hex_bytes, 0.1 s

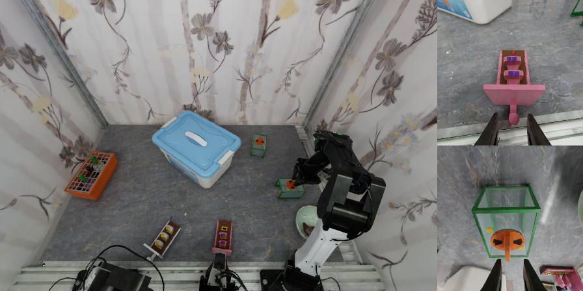R 318 697 386, -27 96 -2, 2 -1 -100, 24. L 9 743 104, 12 52 84, 99 0 -15, 32. Camera 803, 0 77 63, 100 -1 0

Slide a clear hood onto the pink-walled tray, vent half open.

804805828800800800BEC7F07FE81B8037F47FFA7D
